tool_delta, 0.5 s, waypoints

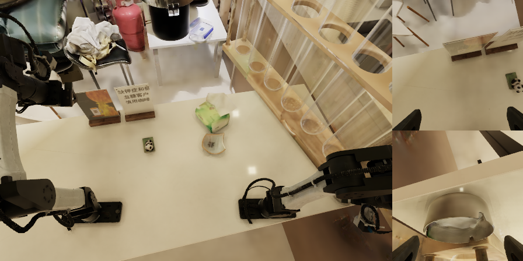R 574 792 217, 1 93 37, -99 -3 10, 94. L -400 537 423, -2 88 47, 100 1 3, 94. Camera 841, 2 86 51, 100 -2 0

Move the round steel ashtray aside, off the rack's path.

R501499530502500499500
